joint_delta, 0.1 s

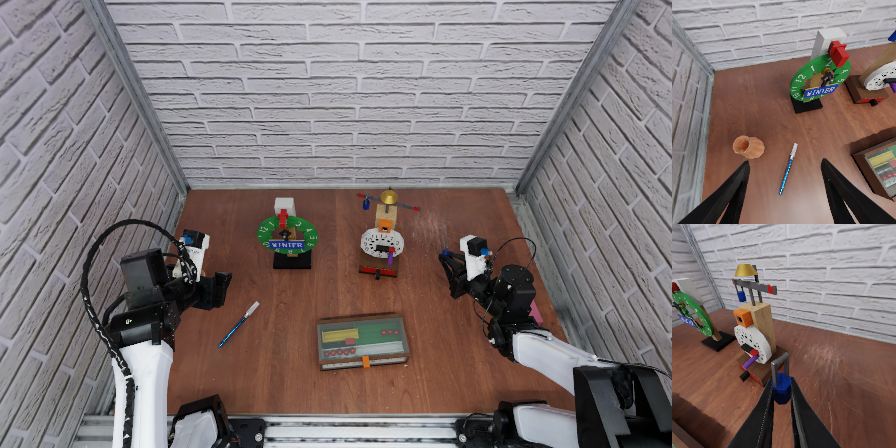R joints 4 72 20 40 -26 -3, 356 -212 178, 85 48 -20, 49 -87 -4, 16. L joints 18 49 50 -43 23 18, 272 319 239, 76 -17 -63, -21 -98 2, 72. Camera -108 50 896, 62 0 -79, 0 -100 0

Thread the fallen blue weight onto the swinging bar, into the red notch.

R513537512632536531493 L500500500500500500499
